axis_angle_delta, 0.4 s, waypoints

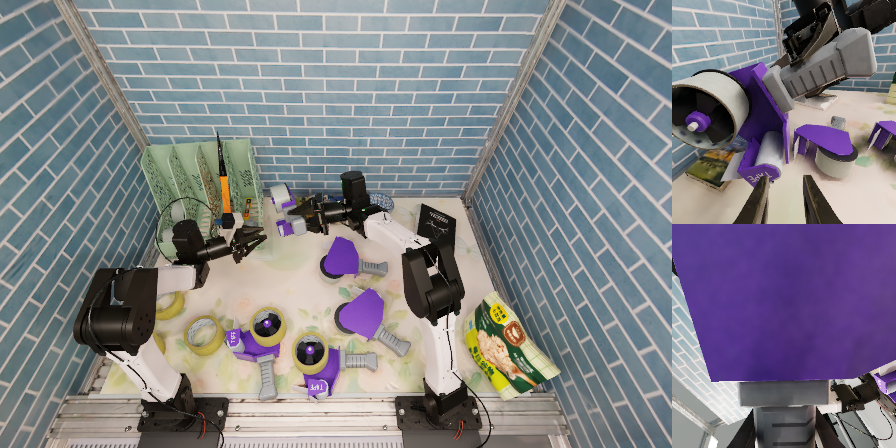R 421 55 245, -7 99 -14, -36 -16 -92, 32. L 407 149 195, 43 -90 -5, -90 -43 -8, 25. Camera -124 -48 880, 64 -1 -77, -1 -100 1

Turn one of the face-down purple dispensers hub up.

right position: -0.9 0.0 2.7; rotation: 0.51 -0.76 0.40 7.2; gripper: 0.0
left position: 0.1 -0.6 1.7; rotation: -0.02 -0.96 -0.27 4.4; gripper: 2.6
